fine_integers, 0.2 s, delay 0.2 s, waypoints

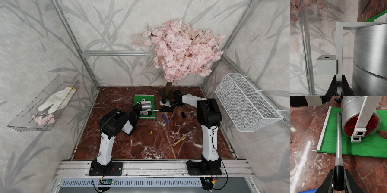R 415 -83 52, -5 81 -58, 100 7 0, 15. L 442 101 115, 97 -24 1, 0 0 -100, 8. Camera -54 58 797, 64 0 -77, -1 -100 0
41457,-8323,5181,-15867,-16981,-8177,1541,44151,10090,11495,-10846,13782,-13895,780

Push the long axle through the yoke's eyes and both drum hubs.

41523,-8181,5039,-15821,-17054,-8083,0,44150,10023,11461,-10836,13768,-13875,0
